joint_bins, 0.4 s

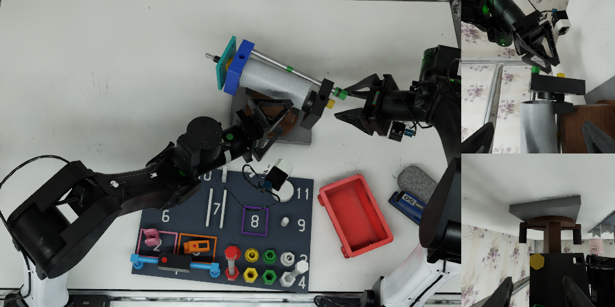R joints -12 109 77 -45 -51 105, 402 -256 121, 31 74 -60, -93 37 -2, 50. L joints -46 115 57 51 14 88, 348 -122 163, 49 -86 -11, -10 7 -99, 89. Camera -23 -23 990, 34 0 -94, 1 -100 1

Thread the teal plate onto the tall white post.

132 132 126 136 129 134 141 128 128 128 128 128 128 255
